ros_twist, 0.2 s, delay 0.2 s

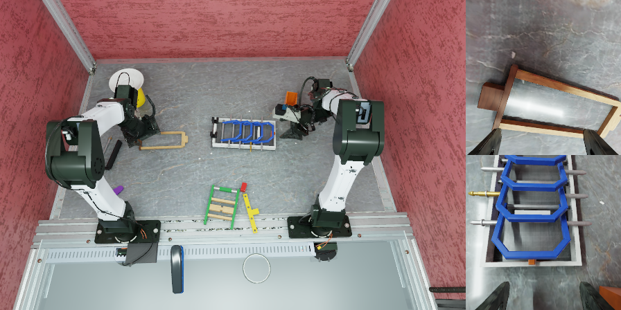R 356 -223 51, 11 63 -77, 99 -10 6, 71. L 332 271 43, 18 -15 -97, 39 -90 21, 78. Camera -195 -17 917, 46 -2 -89, -3 -100 0

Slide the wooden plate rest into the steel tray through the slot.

right_twist: {linear: {x: 0.000, y: 0.001, z: -0.002}, angular: {x: 0.00, y: 0.00, z: 0.00}}
right_gripper: {position: 0.070}
left_twist: {linear: {x: -0.001, y: 0.021, z: 0.005}, angular: {x: 0.00, y: -0.15, z: -0.66}}
left_gripper: {position: 0.047}
